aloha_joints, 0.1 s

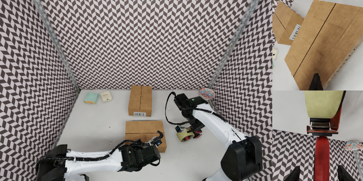R joints 19 93 82 -77 36 -91, 308 -304 187, 20 -56 -80, 94 34 -1, 59. L joints -74 86 56 -32 -42 -1, 203 11 140, 73 -16 -67, -64 -53 -56, 0. Camera -91 28 856, 70 3 -72, 2 -100 -1
[-1.291, 1.501, 0.980, -0.556, -0.725, -0.014, 0.00, 0.325, 1.626, 1.431, -1.350, 0.636, -1.597, 0.62]

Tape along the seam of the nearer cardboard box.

[-1.291, 1.501, 0.980, -0.556, -0.725, -0.014, 0.01, 0.256, 1.633, 1.370, -1.209, 0.635, -1.659, 0.63]
